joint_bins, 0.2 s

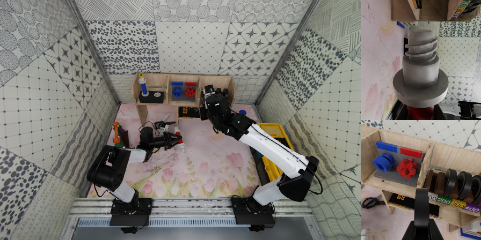R joints 45 86 92 -33 35 9, 378 -61 374, 91 12 -41, 18 -98 12, 16. L joints -16 91 30 48 58 -79, 306 67 171, 24 -96 -11, 4 -11 99, 26. Camera -122 72 881, 62 -1 -78, 0 -100 1

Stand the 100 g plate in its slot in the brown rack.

121 149 147 138 128 130 0 128 128 128 128 128 128 0
